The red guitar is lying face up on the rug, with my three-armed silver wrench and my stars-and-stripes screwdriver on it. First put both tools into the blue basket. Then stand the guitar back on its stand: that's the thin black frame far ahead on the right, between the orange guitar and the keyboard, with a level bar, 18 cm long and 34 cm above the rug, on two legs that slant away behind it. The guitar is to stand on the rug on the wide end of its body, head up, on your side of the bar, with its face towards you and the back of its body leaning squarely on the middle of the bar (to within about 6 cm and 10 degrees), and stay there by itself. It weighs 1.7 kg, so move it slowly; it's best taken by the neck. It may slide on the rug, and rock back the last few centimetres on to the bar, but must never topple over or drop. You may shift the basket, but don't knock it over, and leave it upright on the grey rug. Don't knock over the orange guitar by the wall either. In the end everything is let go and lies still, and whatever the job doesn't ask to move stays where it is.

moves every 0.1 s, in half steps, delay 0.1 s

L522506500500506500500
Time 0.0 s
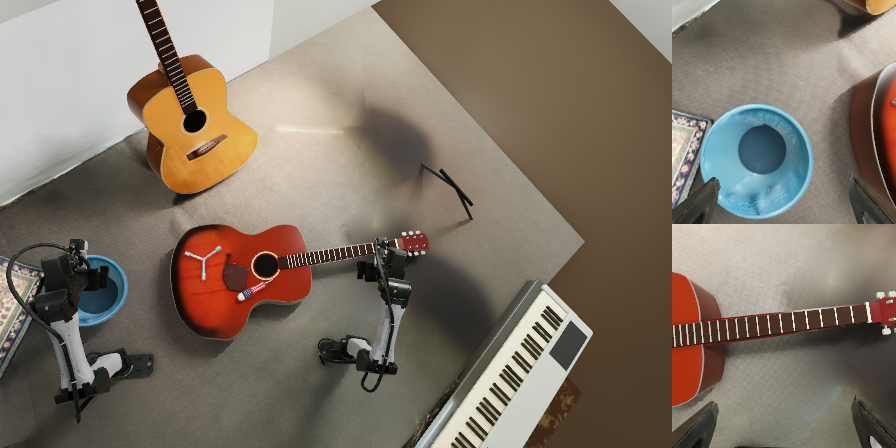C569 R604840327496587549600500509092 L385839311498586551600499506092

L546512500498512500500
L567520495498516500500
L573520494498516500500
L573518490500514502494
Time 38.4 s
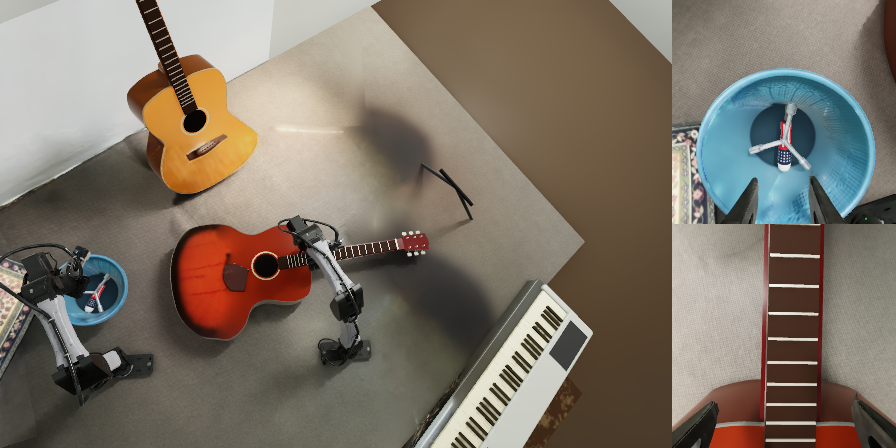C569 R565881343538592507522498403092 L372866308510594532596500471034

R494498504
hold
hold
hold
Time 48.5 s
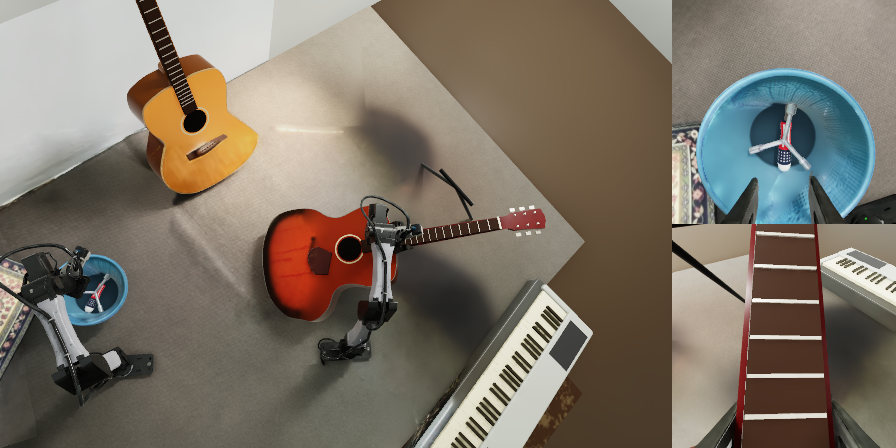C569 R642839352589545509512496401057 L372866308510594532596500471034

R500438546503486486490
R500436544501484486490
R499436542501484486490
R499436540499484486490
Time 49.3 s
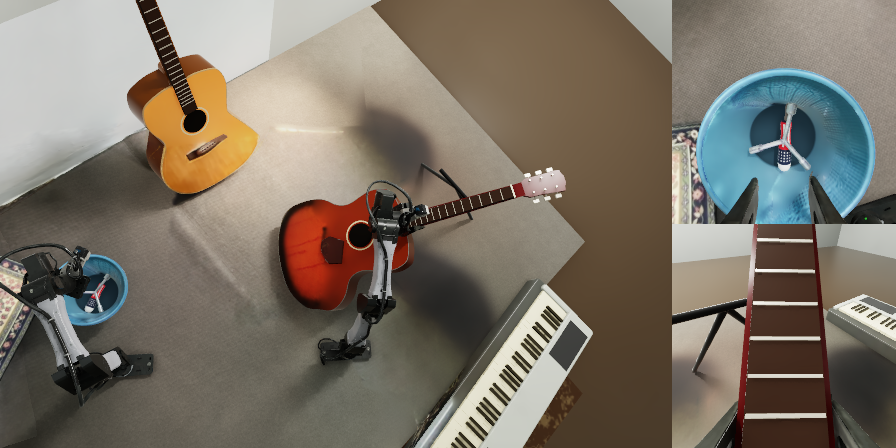C569 R645820366595525520520500402057 L372866308510594532596500471034

R497432534495480486490
R497430534495478486490
R495432532493476483490
R495434534493474483490
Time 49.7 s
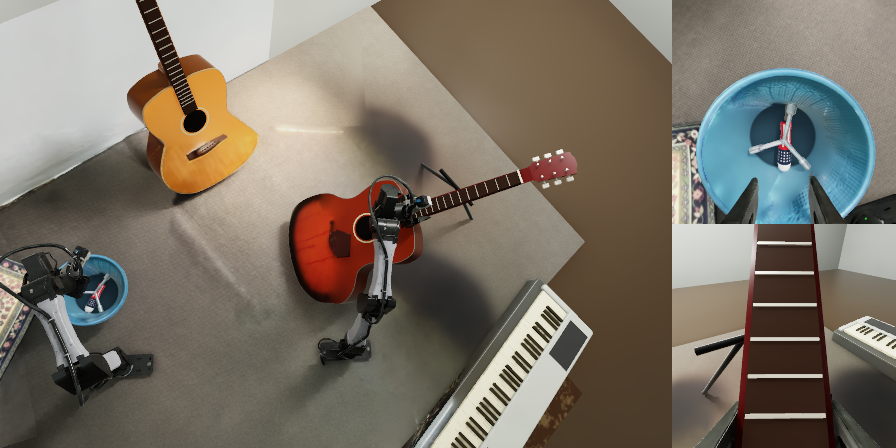C569 R646809372597512522522502402057 L372866308510594532596500471034

R495438534491470483490
R495432532491466483490
R496424530492464479490
R495418532492462477490
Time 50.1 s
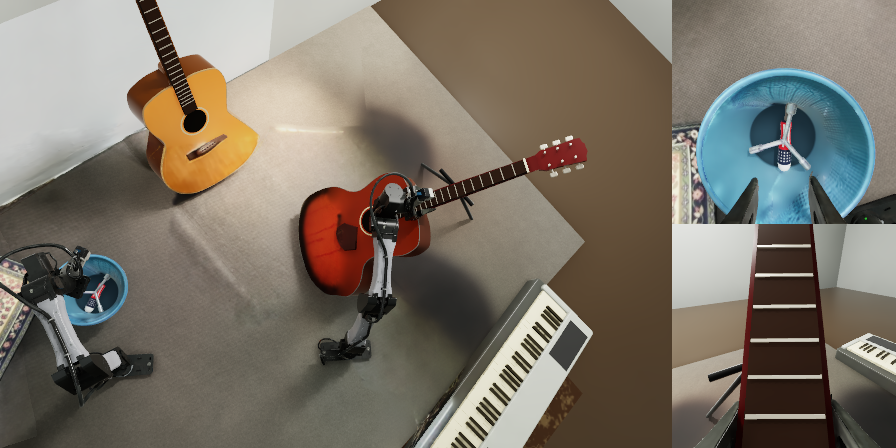C569 R648802375598503521521503402057 L372866308510594532596500471034

R493414538490456475490
R488408545490452471490
R484404553493448467490
R479400561493442463490
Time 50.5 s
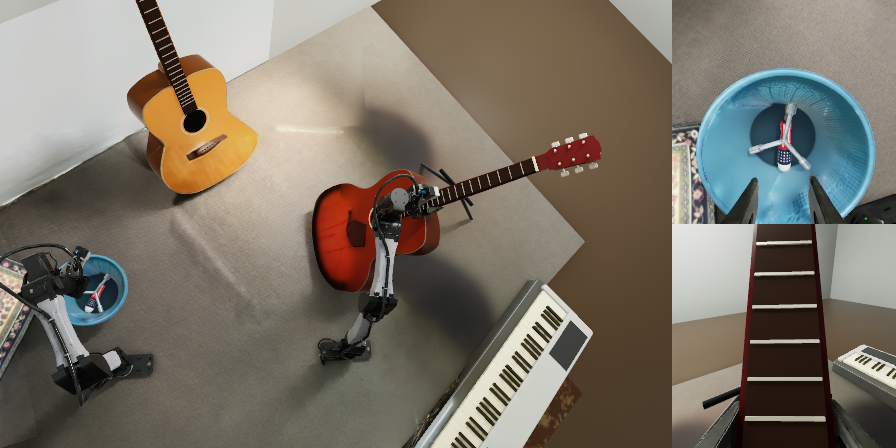C569 R651794374598496518518505402057 L372866308510594532596500471034

R477398566493440461490
R474394570493436457490
R468390568496434454490
R467386564498434450490
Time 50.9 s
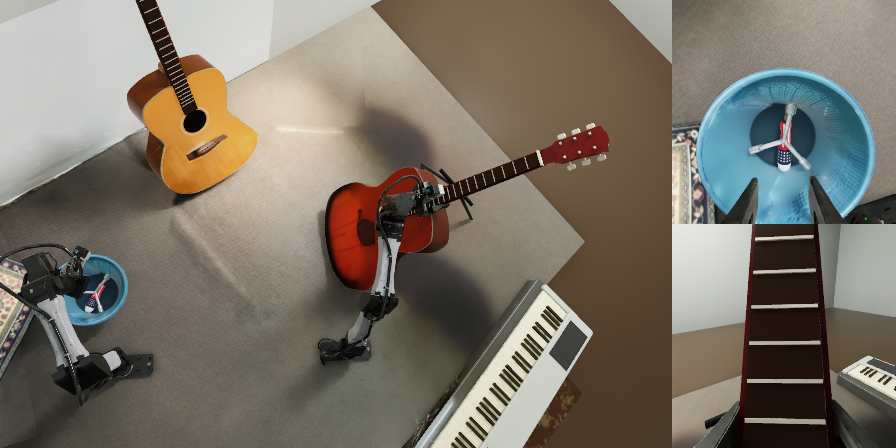C569 R654789375597490522522505403057 L372866308510594532596500471034

R463384555498434448490
R460386549498432446490
R455392540498430446490
R449396532500428446490
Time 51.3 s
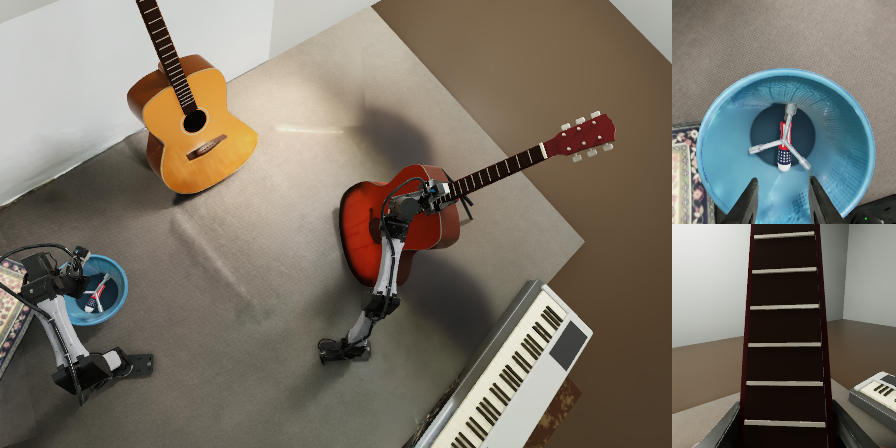C569 R658785377595482527528507404057 L372866308510594532596500471034

R440394519500426444490
R437390509502428444490
R437390507500432446490
R433390505498434448490
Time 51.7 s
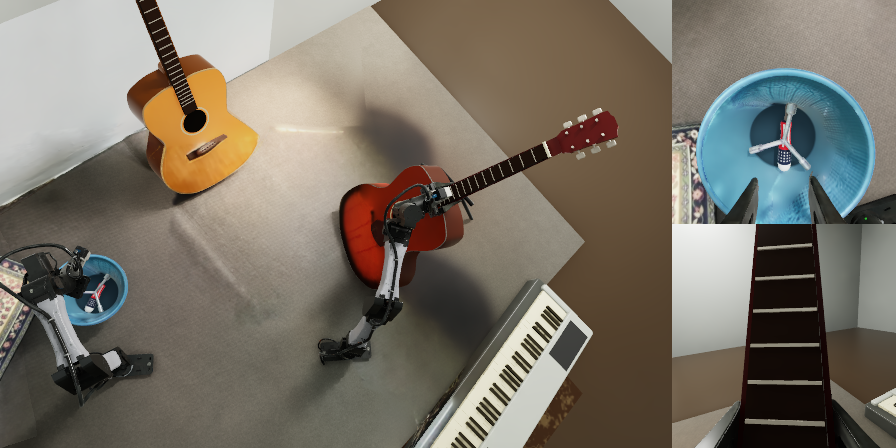C569 R660784376591475535538508408057 L372866308510594532596500471034

R430392502500436448490
R426390496502438448490
R424392496502440450490
R424390496504442450490
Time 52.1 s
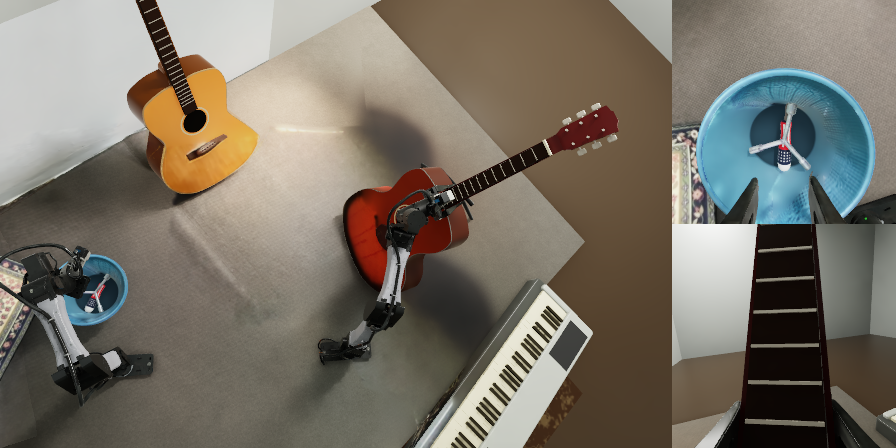C569 R661783375587472540544508410057 L372866308510594532596500471034

R422388494504442448490
R420390496504444450490
R418392497504446452490
R418392499502450454490
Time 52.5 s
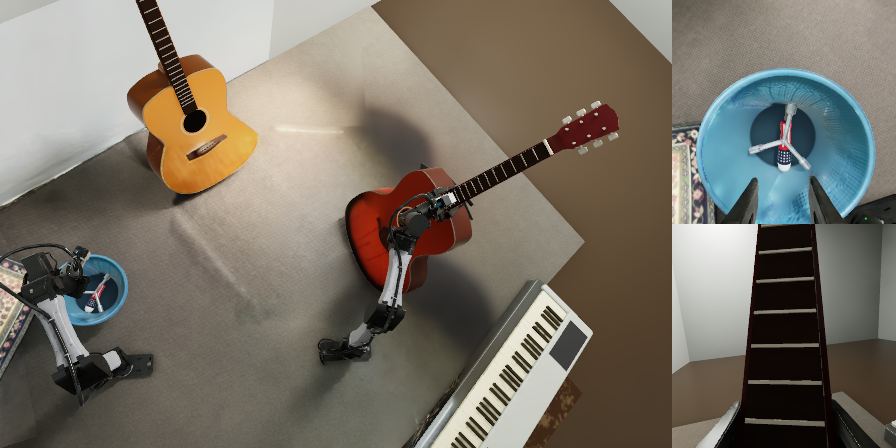C569 R662783374585469543547507412057 L372866308510594532596500471034

R416394499504450454490
R416392497504452456490
R416394497504452456490
R418396497502452456490
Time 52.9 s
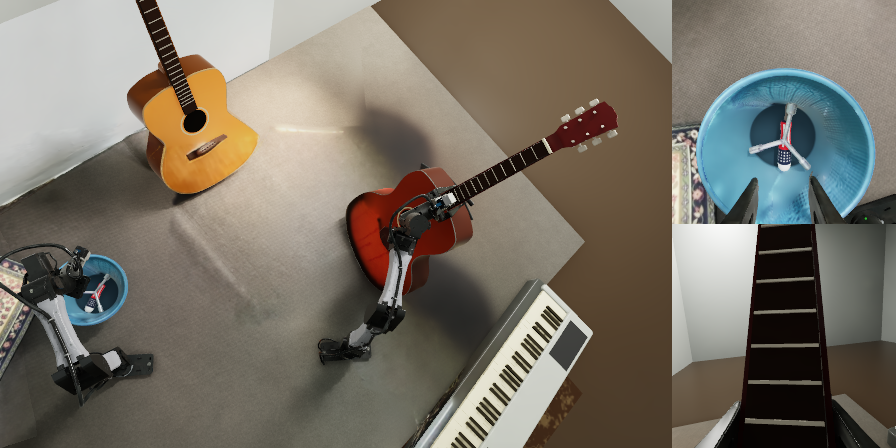C569 R661782374583468545549507413057 L372866308510594532596500471034

R422400498501456458490
R428408502503458462490
R435420509503462466490
R442436517500464470490
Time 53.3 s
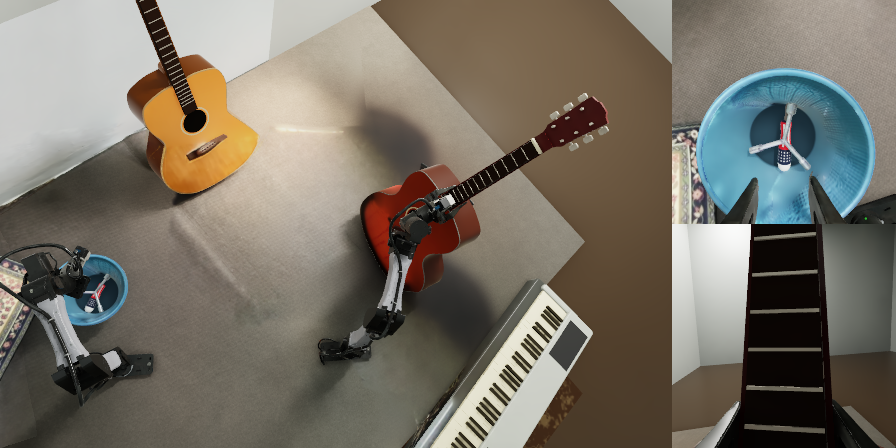C569 R658775371579462548553504415057 L372866308510594532596500471034

R448454528498466474490
R451468534498468478490
R455474537498468480490
R459476533497470482490
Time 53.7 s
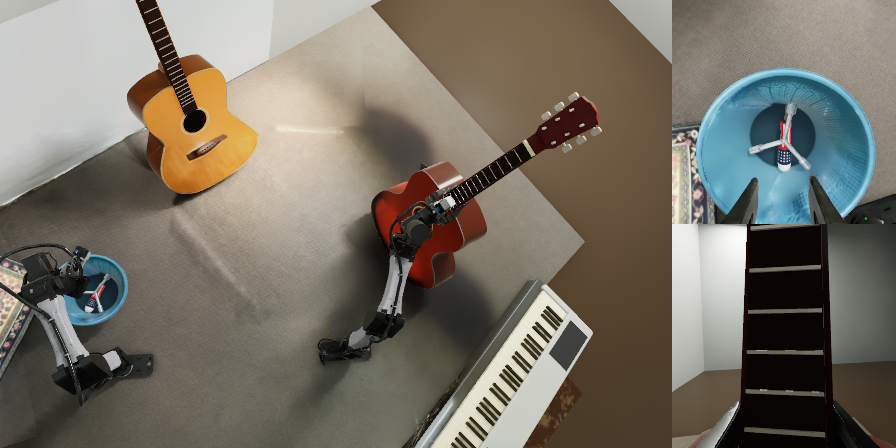C569 R657772370576459550556502417057 L372866308510594532596500471034

R464478529499474484490
R468480524499478486490
R474482518501482488490
R479484514501484490490
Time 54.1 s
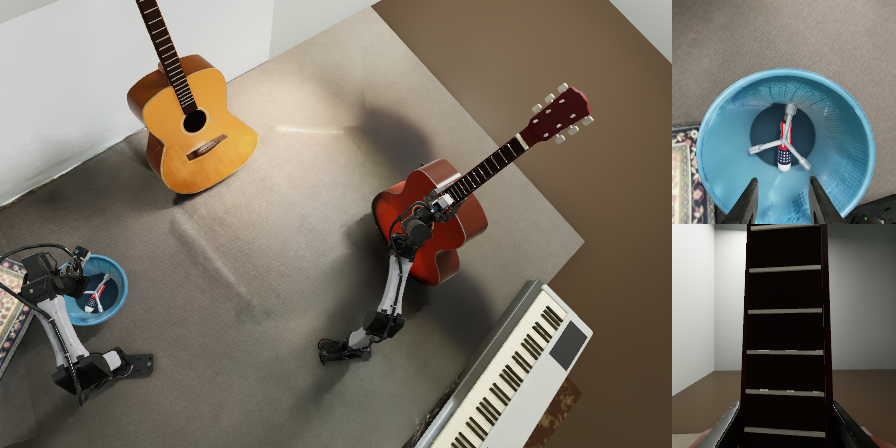C569 R654771373570457556562499422057 L372866308510594532596500471034

R483486511501488492490
R490488505500492496490
R496490500
R500492496
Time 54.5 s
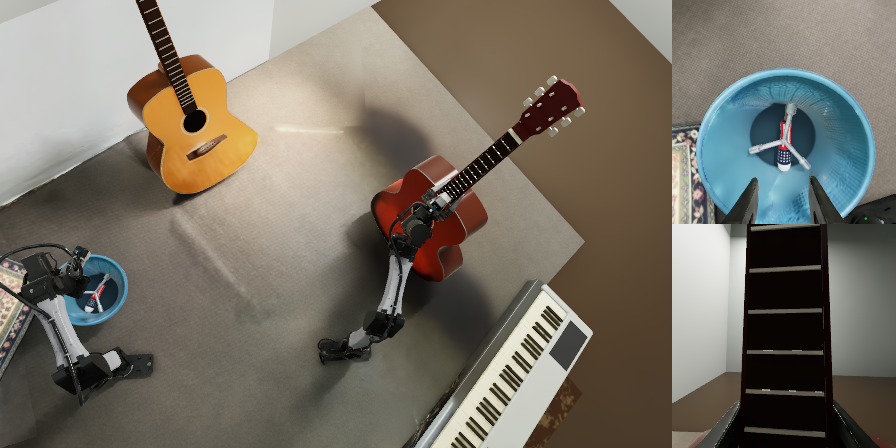C569 R652771375566456561567497426057 L372866308510594532596500471034

R503490492
R503490492
R501490492
R501490492
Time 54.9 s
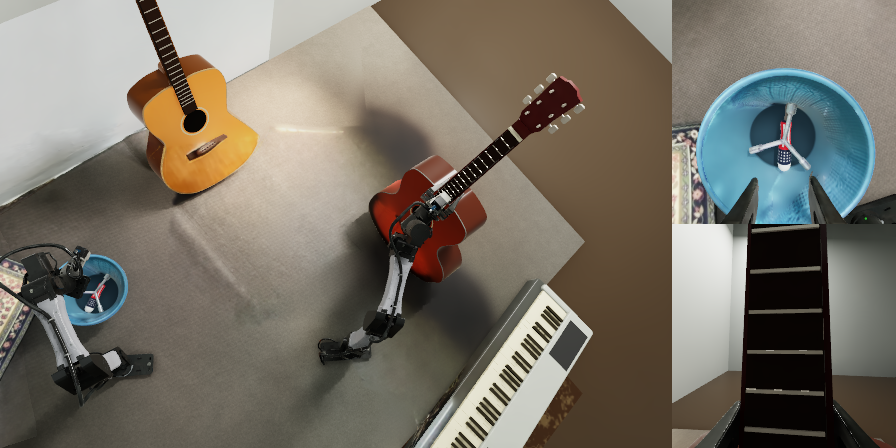C569 R652771375566456561567497426057 L372866308510594532596500471034

R503492492
R502496494
R502500496
R504502498
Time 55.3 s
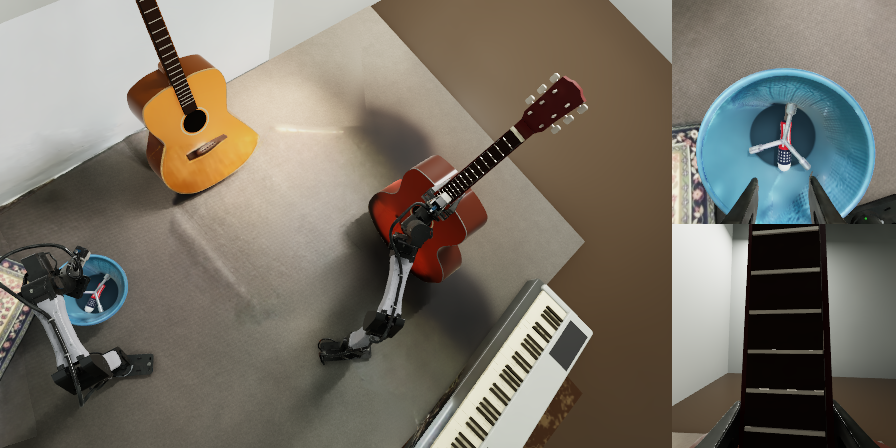C569 R652770374566455560567498425057 L372866308510594532596500471034

hold
hold
hold
hold
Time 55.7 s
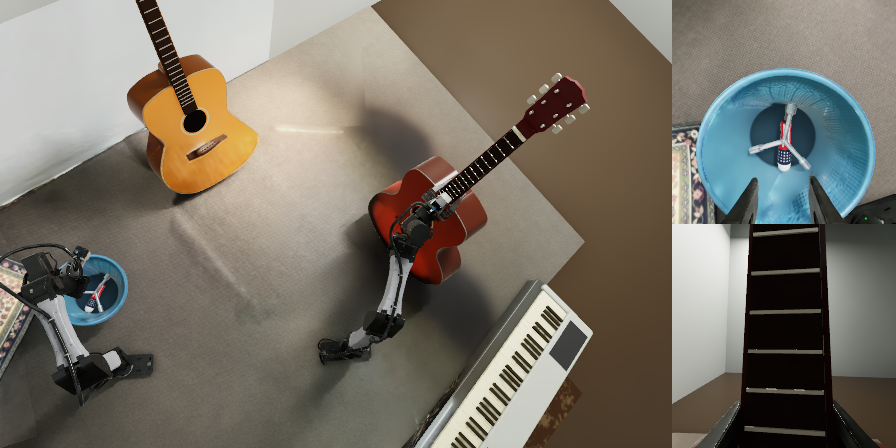C569 R652770374567455559566498425057 L372866308510594532596500471034

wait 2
R504504506500498502490
R509506513498494504490
R516512521498490506490
R524518530495486508490
R531524539495484510490
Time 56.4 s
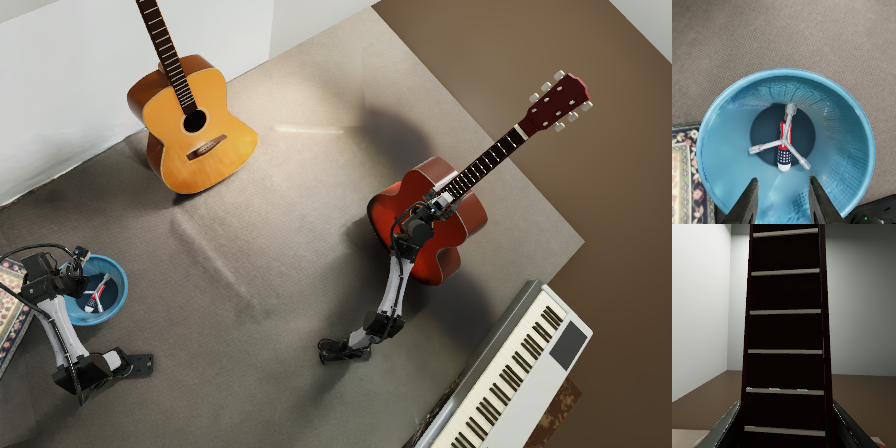C569 R653769374566457562567498426057 L372866308510594532596500471034

R534532549493482511490
R533546559491482511490
R536564571491482513490
R534588575489484515490
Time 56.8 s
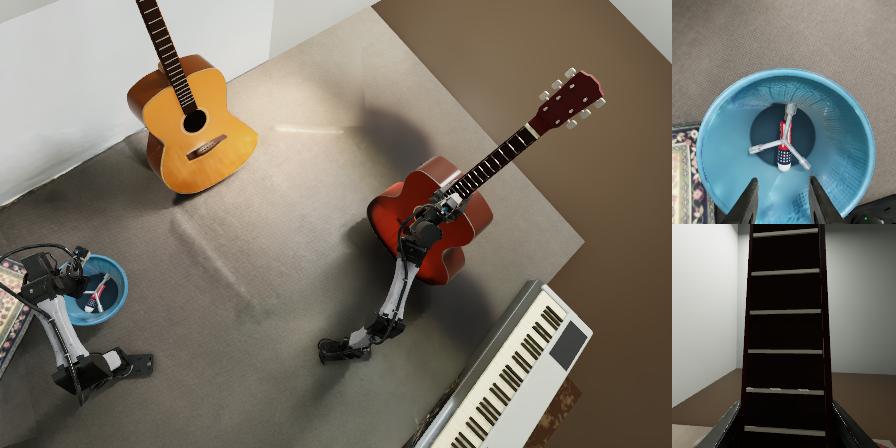C569 R656765373562458566573499431057 L372866308510594532596500471034

R532602573489488515490
R529602565489494513490
R531606561487498513490
R537614561483500515490
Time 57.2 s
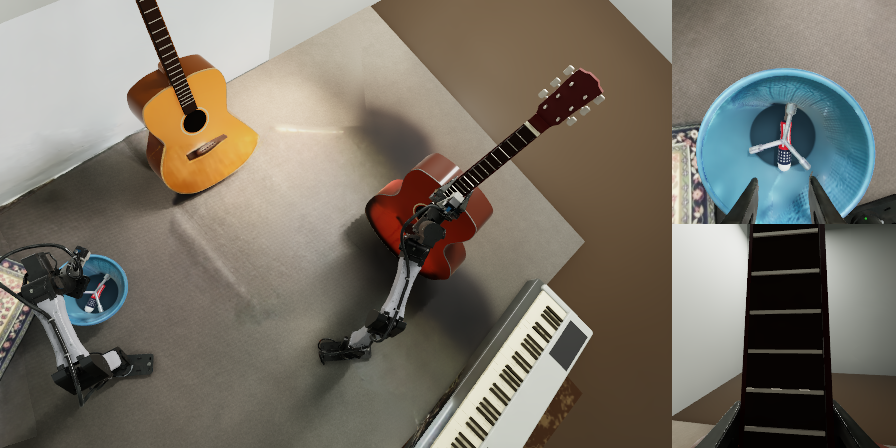C569 R656765376558457569577501436057 L372866308510594532596500471034

R539622563481502517490
R541622560481504515490
R543620560481506515490
R544614556481506515490
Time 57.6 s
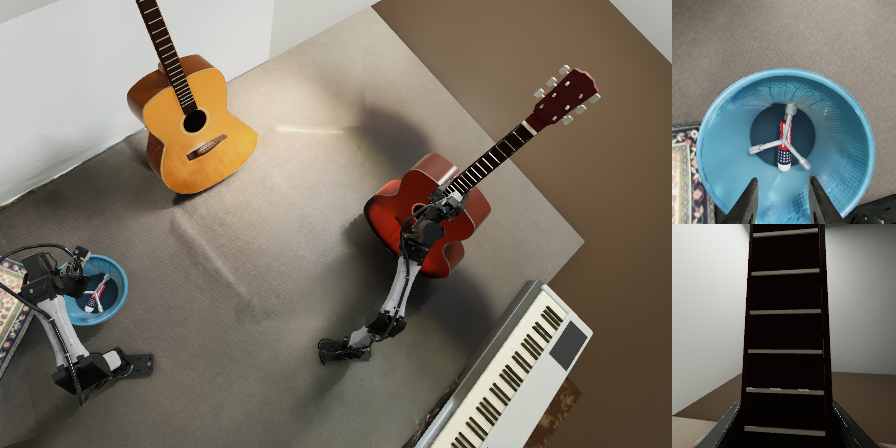C569 R656769378558459571577500437057 L372866308510594532596500471034

R542610556483506515490
R540608555483504515490
R540608555483504515490
R540608555483504515490
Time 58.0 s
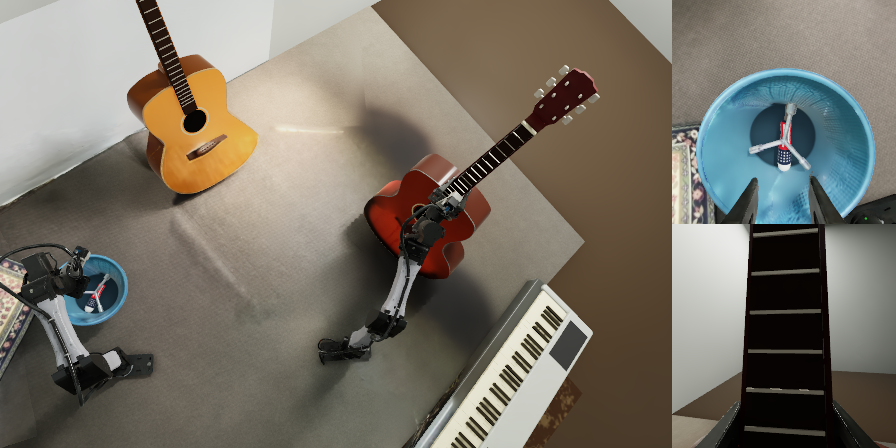C569 R657769378558459571577500437057 L372866308510594532596500471034

R540608555483506515490
R540608555483506515490
R536602551483506515490
R529584538485504513490
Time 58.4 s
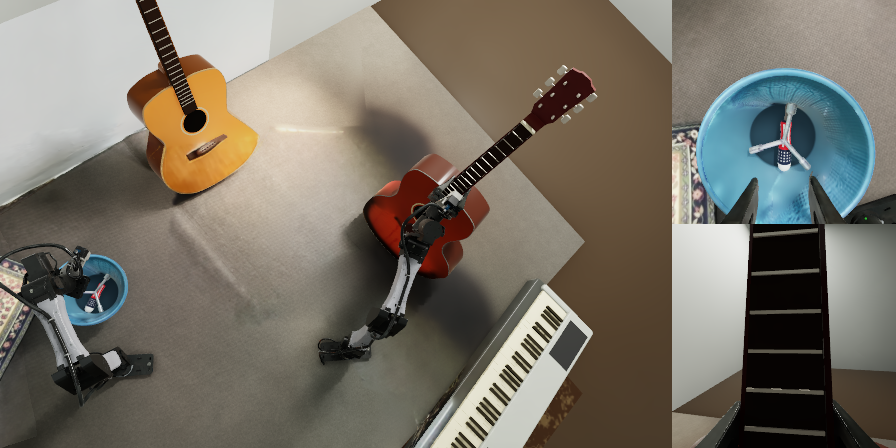C569 R659777382559463572577500437057 L372866308510594532596500471034

R517548517491506507490
R509536513491504507490
R507536513492504505490
R509534511492504505490
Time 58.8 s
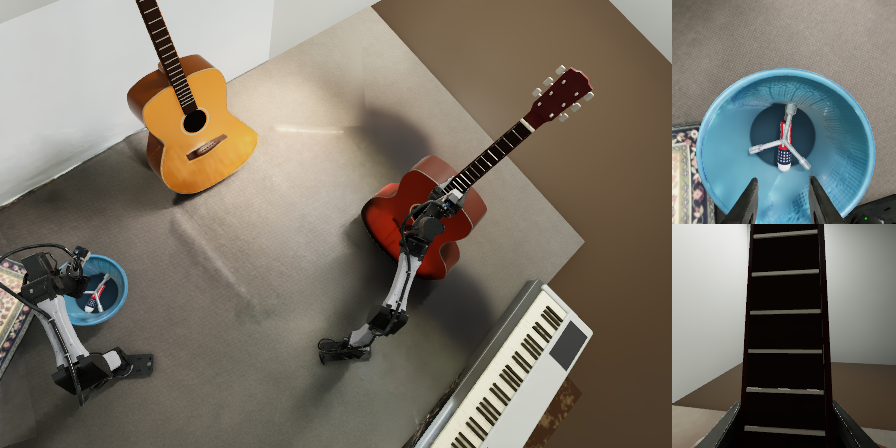C569 R661778383560464572577500436057 L372866308510594532596500471034

R513534515492504505490
R515534519492502505490
R522534526494502506490
R529536534494502506490
R538538547494502506490
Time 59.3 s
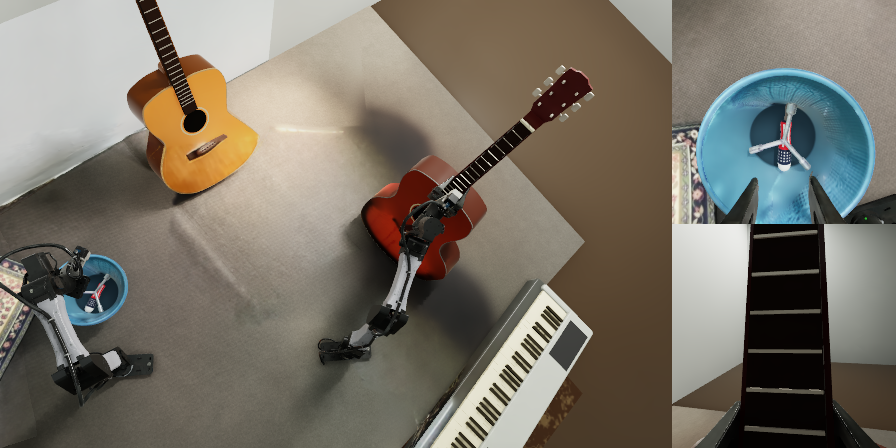C569 R661778382560463571577501436057 L372866308510594532596500471034

R548538556494502506490
R545536564494500504490
R539532569492496501490
R528530572492492499490
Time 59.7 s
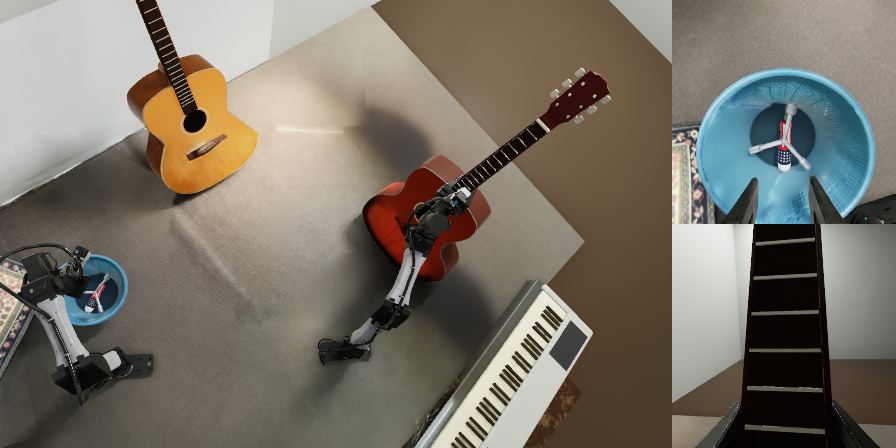C569 R670780386565464567573504431057 L372866308510594532596500471034

R523530568492490499490
R513530559492490499490
R508528555492488499490
R506528555492488497490
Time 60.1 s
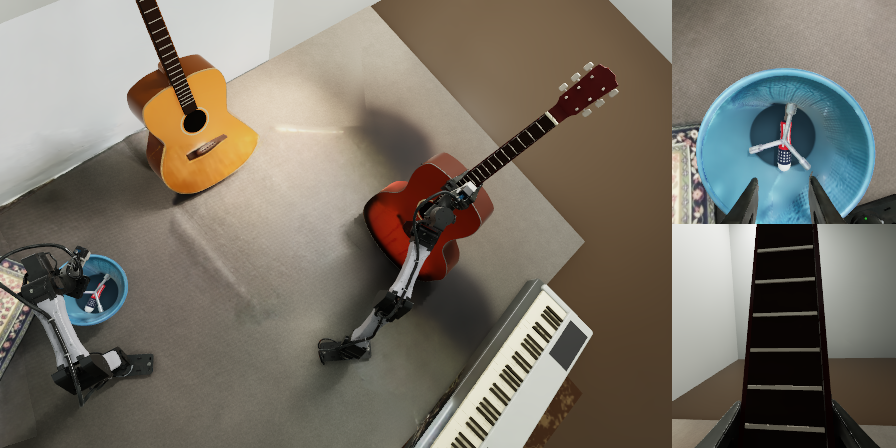C569 R675780390566465566572504431057 L372866308510594532596500471034

R504528554494488498490
R502528550494488498490
R500528548492488497490
R502526548492488499490
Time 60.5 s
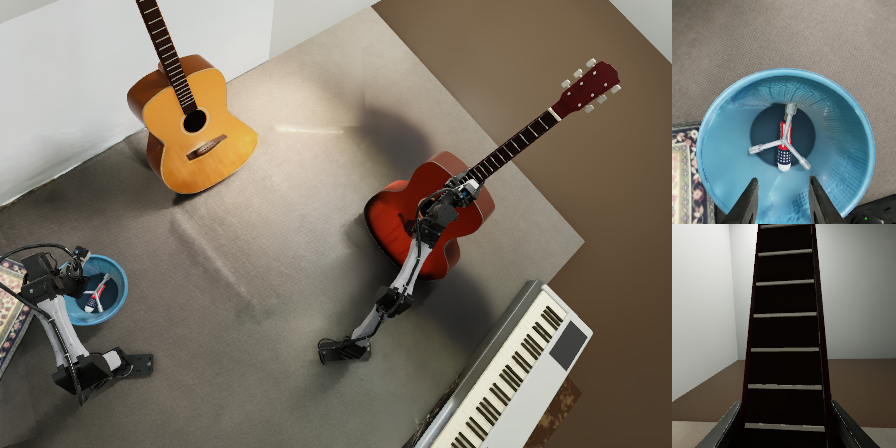C569 R677781392566465566572504431057 L372866308510594532596500471034

R502526550492488499490
R498526546494488498490
R493526540494488498490
R491526537494490498490
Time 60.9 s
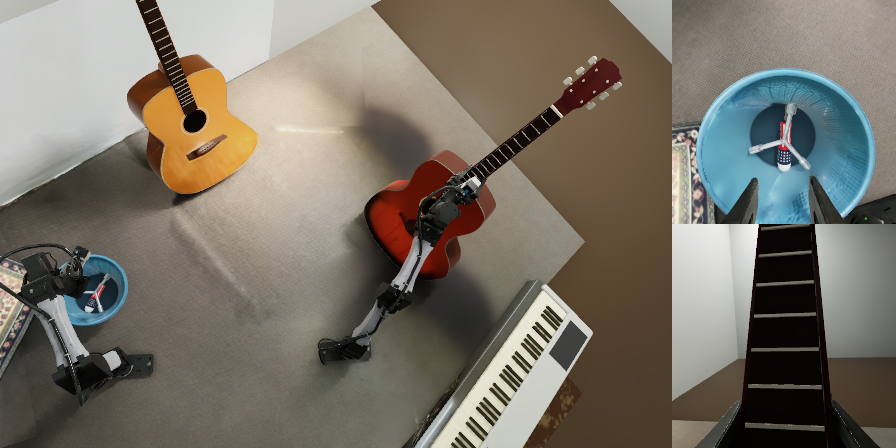C569 R679781394566465567572504431057 L372866308510594532596500471034

R489524537494490498490
R489524537494490498490
R489524535494490498490
R489524531494490500490
